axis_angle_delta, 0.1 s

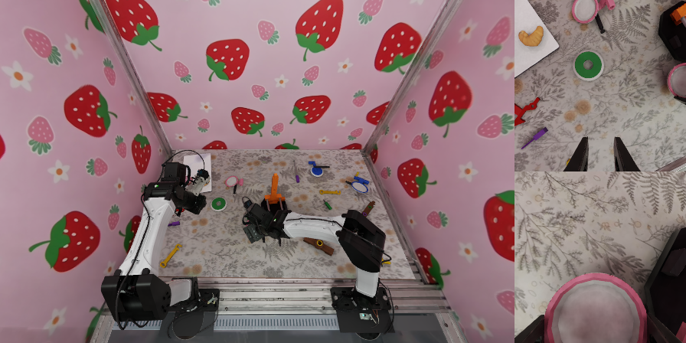R 258 70 54, 41 30 -86, 59 -80 0, 81. L 286 276 203, 39 -23 -89, -45 -89 3, 24. Camera -118 62 886, 63 0 -78, -1 -100 -1

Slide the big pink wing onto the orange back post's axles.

right position: 0.5 0.1 0.1; rotation: 0.44 -0.87 -0.21 0.4; gripper: 4.0
left position: 0.0 0.0 0.0; gripper: 2.3
